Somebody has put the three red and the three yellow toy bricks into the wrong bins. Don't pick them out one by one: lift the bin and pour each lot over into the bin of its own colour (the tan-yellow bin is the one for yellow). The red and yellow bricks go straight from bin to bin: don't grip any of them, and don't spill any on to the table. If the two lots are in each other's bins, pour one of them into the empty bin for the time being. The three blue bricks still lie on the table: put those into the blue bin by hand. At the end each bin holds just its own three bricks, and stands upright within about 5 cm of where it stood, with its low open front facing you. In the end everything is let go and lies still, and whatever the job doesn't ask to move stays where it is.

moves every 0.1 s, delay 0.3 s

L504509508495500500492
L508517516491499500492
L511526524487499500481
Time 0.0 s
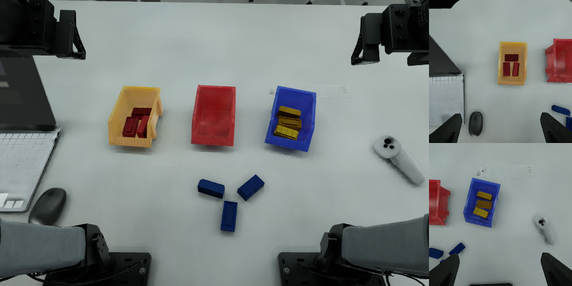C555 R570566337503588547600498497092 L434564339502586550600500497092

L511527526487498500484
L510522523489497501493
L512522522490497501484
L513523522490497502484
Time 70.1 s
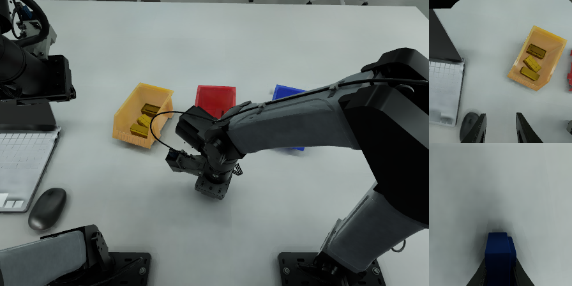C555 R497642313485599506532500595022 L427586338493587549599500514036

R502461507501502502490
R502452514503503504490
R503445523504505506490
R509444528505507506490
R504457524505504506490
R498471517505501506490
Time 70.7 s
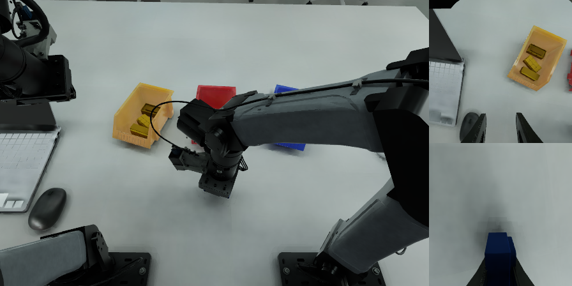C555 R501633312490599502535502594022 L427586338493587549599500514036

R496481510504499504490
R497484508503500504490
R497484508503500504490
R497483508503500504490
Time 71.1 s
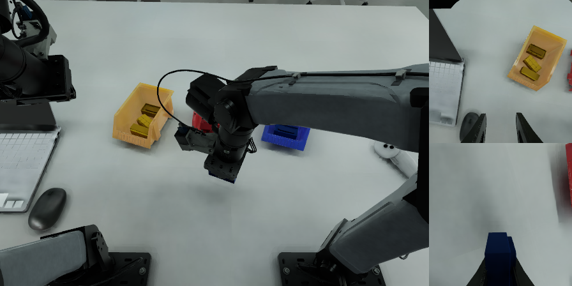C555 R503627316488599504539501592022 L427586338493587549599500514036

R496485507503500504490
R496489504502500503490
R498496501
hold
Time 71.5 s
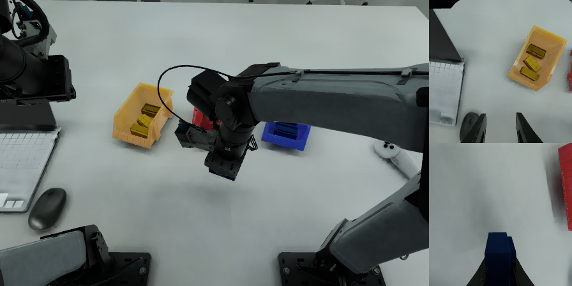C555 R503624318486599506539500592022 L427586338493587549599500514036

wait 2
R503497509500502501490
R507494519500505501490
R512491529501507502490
R514491534501508501490
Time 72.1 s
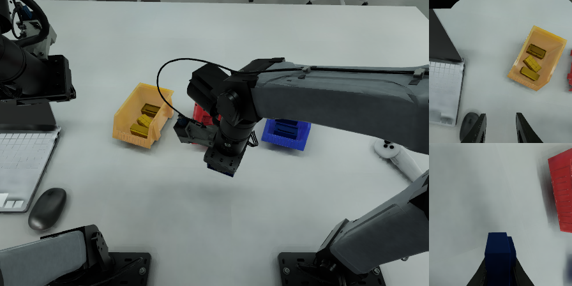C555 R503622319485599507539500592022 L427586338493587549599500514036

R514496530500507500490
R517498529499507500490
R520499528499508500490
R522497530499508500490
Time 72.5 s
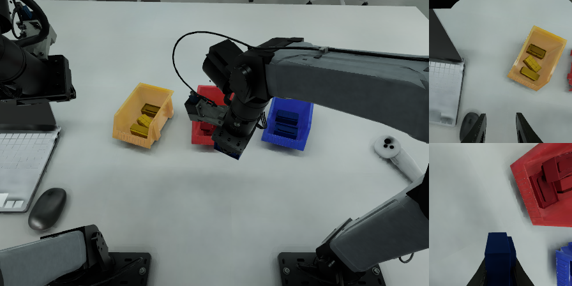C555 R507617330482598513549498587022 L427586338493587549599500514036

R525499529499508499490
R528502528498508499490
R530504527498509499490
R532506524497509499490
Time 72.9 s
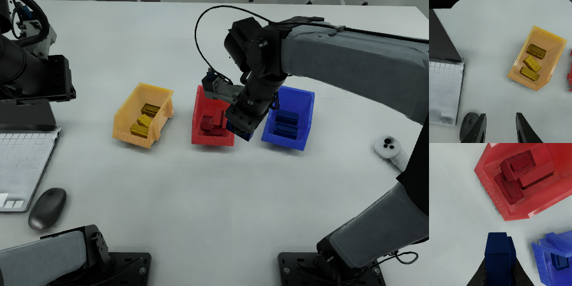C555 R515613340483597516559497581022 L427586338493587549599500514036

R533508522496508499490
R533510520495508498490
R534513518494508498490
R536516516494508499490
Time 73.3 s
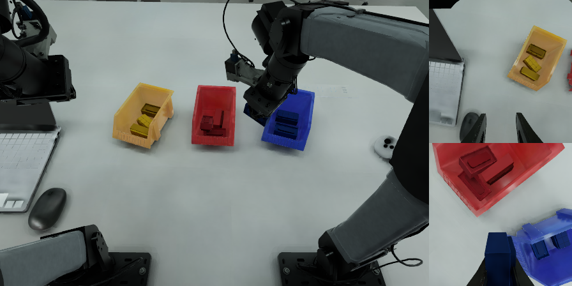C555 R527611349485597518568497573022 L427586338493587549599500514036

R532516513494507499490
R529520514495506499490
R527523517496505500490
R522522515497504500490
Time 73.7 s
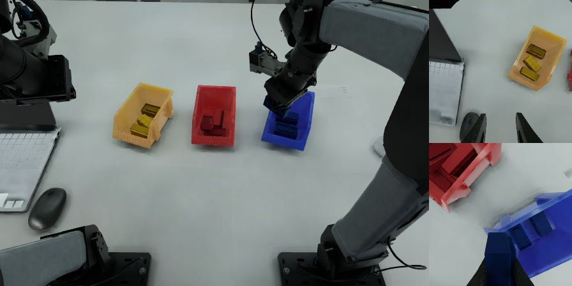C555 R540613355488598516576499565022 L427586338493587549599500514036

R515532513496502500490
R508541510495500500490
R504542506494500500490
R504545502493500500490
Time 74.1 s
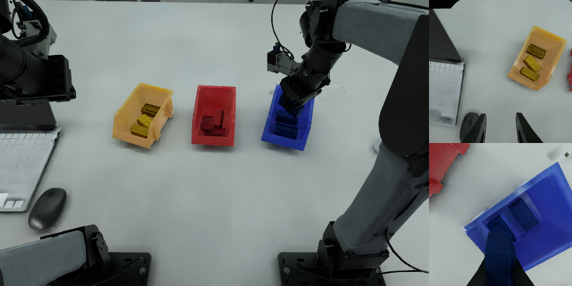C555 R548618360489598515580500560022 L427586338493587549599500514036

R504548502494500500490
R503549496494499500490
R501548489492499500490
R499536486492499500490
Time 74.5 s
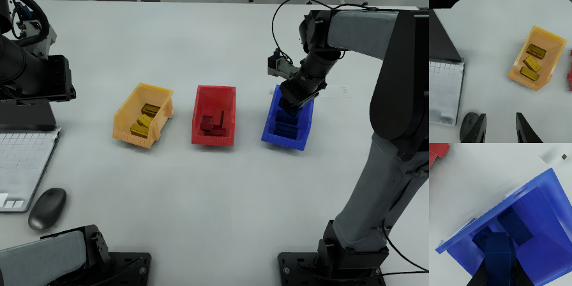C555 R550626366489598517580499560022 L427586338493587549599500514036

R499527488494500500490
R499522489494500500514
R499520489494500500514
R499520489494500500512
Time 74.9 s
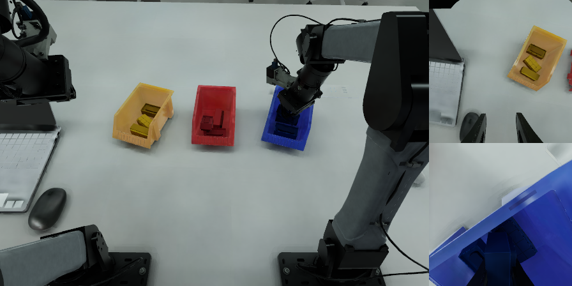C555 R551633366489598515580499560022 L427586338493587549599500514036

R499520489494500500500
R499518490495500500500
R499511494497500500500
R498497501
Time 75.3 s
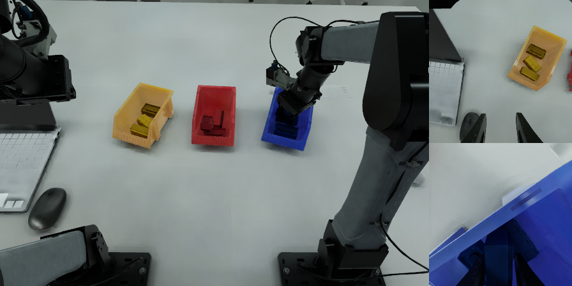C555 R551635365489599513580501560034 L427586338493587549599500514036

R498488506
R498470504501500500500
R498452504506500500500
R498437500508500500508
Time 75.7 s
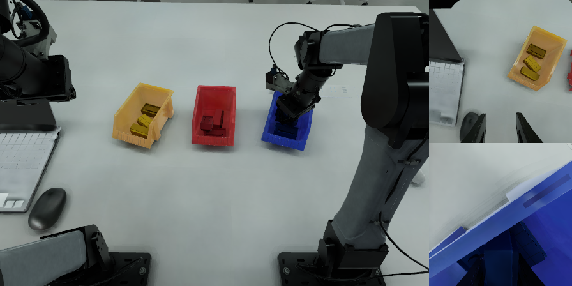C555 R551636363489599509580503560034 L427586338493587549599500514036

R497422499510501500508
R495417498511501500540
R493419495511500500540
R493442498509500500530
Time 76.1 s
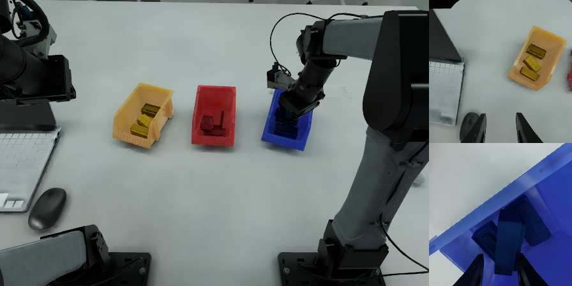C555 R551625358489599504580506560042 L427586338493587549599500514036

R494462504509500500512
R496477505507500499505
R496481503505500499500
R496481504505500499500
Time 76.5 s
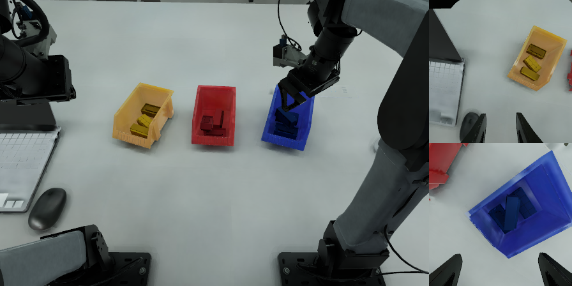C555 R550610357489599509580503560091 L427586338493587549599500514036

R496481504506500499500
R498484504506501499500
R500488502504501499500
R501492502
